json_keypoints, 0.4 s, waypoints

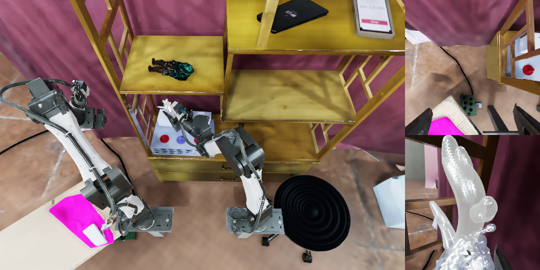R 417 141 180, 64 77 9, 75 -64 16, 41. L 275 381 311, 49 -1 -87, -1 -100 0, 92. Camera -163 -16 983, 49 1 -87, 2 -100 -1
{"right": {"points": [341.0, 48.6, 169.6, 394.2, 160.3, 175.6, 440.4, 120.9, 185.3]}, "left": {"points": [215.5, 381.4, 415.7, 274.2, 324.8, 311.4, 275.1, 436.6, 311.2]}}

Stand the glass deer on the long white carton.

{"right": {"points": [341.1, 48.6, 170.9, 393.9, 160.6, 177.9, 440.7, 120.5, 187.8]}, "left": {"points": [215.3, 381.2, 415.7, 274.2, 324.7, 311.5, 275.2, 436.5, 311.3]}}
